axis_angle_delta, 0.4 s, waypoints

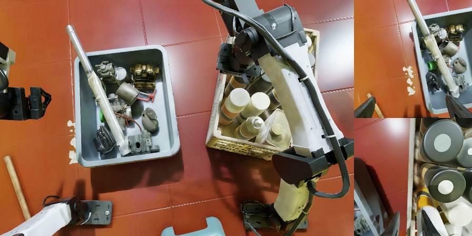R 397 -138 237, 23 1 -97, -16 -99 -5, 28. L 279 350 311, 47 -1 -88, -3 -100 0, 92. Camera 103 0 799, 26 1 -96, 2 -100 0

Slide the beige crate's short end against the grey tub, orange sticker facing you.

right position: 0.2 1.1 -0.2; rotation: -0.28 -0.77 -0.58 0.9; gripper: 2.8
